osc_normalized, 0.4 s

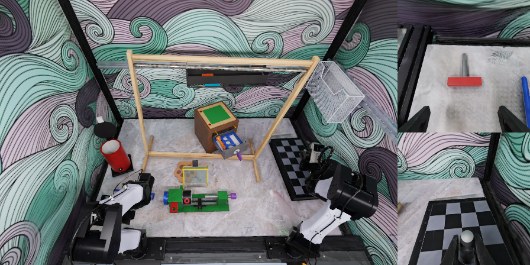R 393 -462 114, 97 -3 -23, -3 -100 0, 16. L 140 418 53, -3 75 -67, 100 4 0, 82. Camera -128 68 888, 65 0 -76, -1 -100 0

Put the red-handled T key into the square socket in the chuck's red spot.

[-0.001, 0.001, -0.061, -0.009, 0.009, -0.004, 0.77, 0.000, 0.000, 0.000, 0.000, 0.000, 0.000, -0.79]
